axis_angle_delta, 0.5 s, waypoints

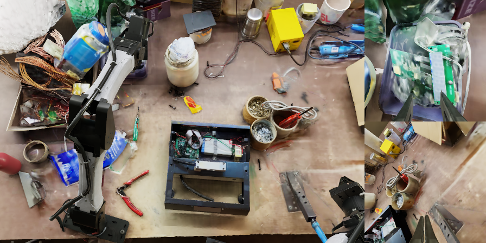R 270 -402 234, 77 1 -64, -39 -79 -48, 0. L 571 302 114, 49 40 -77, 40 -89 -21, 33. Camera 19 -42 1019, 35 10 -93, 27 -96 0

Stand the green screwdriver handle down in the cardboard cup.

right position: 0.0 0.0 0.0; rotation: 0.42 0.87 0.25 0.1
left position: -16.9 -7.0 -5.3; rotation: -0.58 0.79 -0.21 35.9; gripper: 3.3
